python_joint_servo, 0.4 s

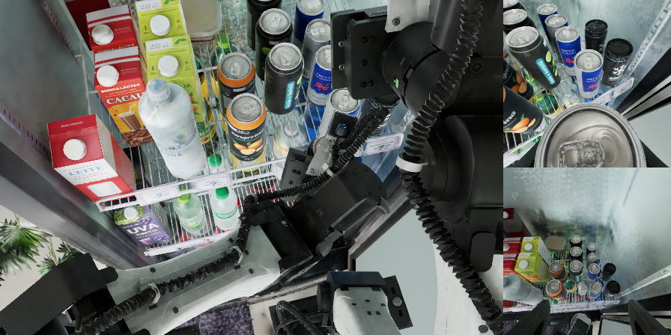R joints -14 58 96 -70 -6 -7, 239 -199 847, 84 -9 -54, -8 -100 5, 74. L joints -70 89 47 0 -31 -24, 217 -188 559, 70 -43 -57, -53 -85 0, 66. Camera -17 -15 1210, 35 -8 -93, -23 -97 0
right.servo_j([-0.242, 1.012, 1.667, -1.227, -0.112, -0.127])
right.gripper.move(0.074)
left.servo_j([-1.220, 1.554, 0.827, -0.004, -0.534, -0.425])
left.gripper.move(0.066)

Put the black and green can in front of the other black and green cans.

right.gripper.move(0.075)
left.servo_j([-1.166, 1.613, 0.991, -0.185, -0.653, -0.540])
left.gripper.move(0.025)
